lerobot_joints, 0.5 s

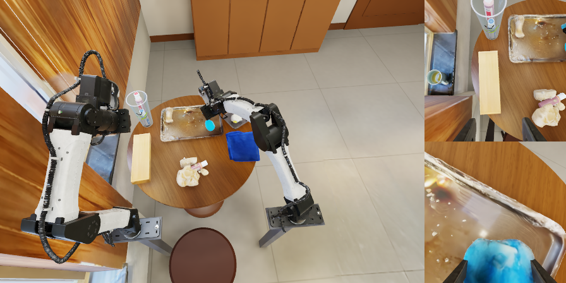R joints 30 139 113 -30 1 -1, 523 -13 43, 50 26 -83, 51 -86 3, 54. L joints -12 72 98 -83 -7 -11, 260 274 330, 55 1 -84, 1 -100 0, 43. Camera -193 2 900, 53 -2 -85, -7 -100 -3
{"right_j1.pos": 30.0, "right_j2.pos": 138.6, "right_j3.pos": 112.6, "right_j4.pos": -29.9, "right_j5.pos": 1.2, "right_j6.pos": -1.4, "right_grip.pos": 57, "left_j1.pos": -12.2, "left_j2.pos": 71.7, "left_j3.pos": 97.6, "left_j4.pos": -83.3, "left_j5.pos": -6.9, "left_j6.pos": -10.8, "left_grip.pos": 46}

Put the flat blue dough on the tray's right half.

{"right_j1.pos": 30.0, "right_j2.pos": 139.2, "right_j3.pos": 111.9, "right_j4.pos": -26.5, "right_j5.pos": 0.3, "right_j6.pos": -0.2, "right_grip.pos": 53, "left_j1.pos": -12.2, "left_j2.pos": 71.7, "left_j3.pos": 97.6, "left_j4.pos": -83.3, "left_j5.pos": -6.9, "left_j6.pos": -10.8, "left_grip.pos": 47}
